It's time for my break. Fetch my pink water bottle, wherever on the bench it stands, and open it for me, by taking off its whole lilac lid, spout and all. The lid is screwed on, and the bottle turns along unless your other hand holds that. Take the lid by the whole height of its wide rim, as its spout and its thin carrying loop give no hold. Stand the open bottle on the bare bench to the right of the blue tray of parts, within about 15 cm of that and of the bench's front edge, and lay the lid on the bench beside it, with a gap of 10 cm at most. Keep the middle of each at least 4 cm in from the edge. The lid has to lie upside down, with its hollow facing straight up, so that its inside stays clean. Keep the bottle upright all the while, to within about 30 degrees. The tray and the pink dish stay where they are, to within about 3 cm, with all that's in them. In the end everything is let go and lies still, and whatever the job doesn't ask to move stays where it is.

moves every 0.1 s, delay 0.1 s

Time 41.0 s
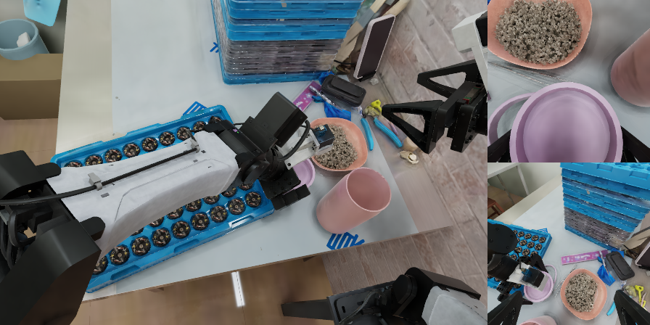C563 R565572318441551562573501568094 L537628311557579522537499407094

L455424486
L453429482
L467455481
L480478483496502501500
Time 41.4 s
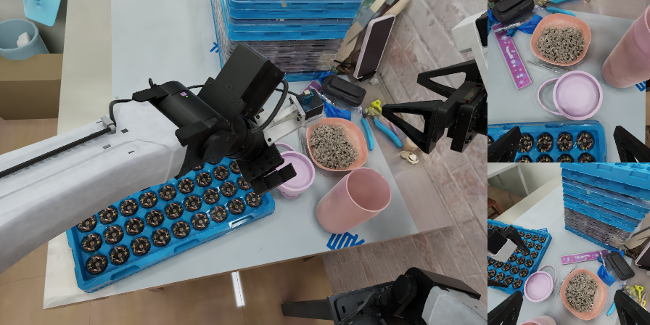C563 R565572318441551562573501568094 L524603310559576527539503408094

L491496485495502501500
L494501487495502501500
L497498489496502500500
L498495491497502500500
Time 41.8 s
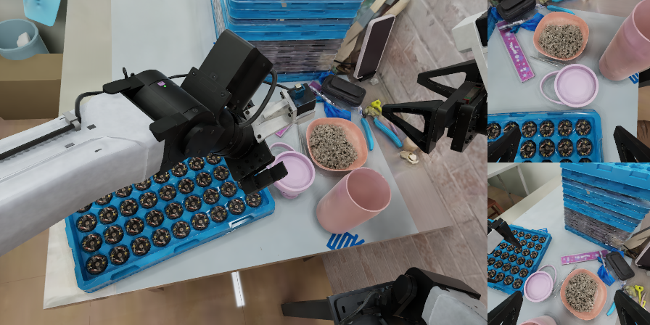C563 R565571318441551562573501568094 L522603308558578525538501408094

L499494493
L499493495
L500491498
L501491500
